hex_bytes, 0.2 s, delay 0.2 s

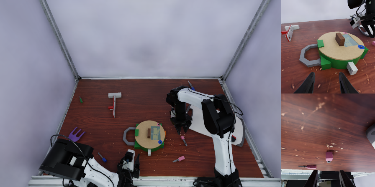R 218 810 418, 15 90 -41, 95 -1 31, 33. L -47 783 277, 27 24 93, 96 -1 -27, 43. Camera 862, -1 75 66, 100 2 0

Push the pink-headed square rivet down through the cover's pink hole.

8127FD85C80180A800A668008008008008008008C1
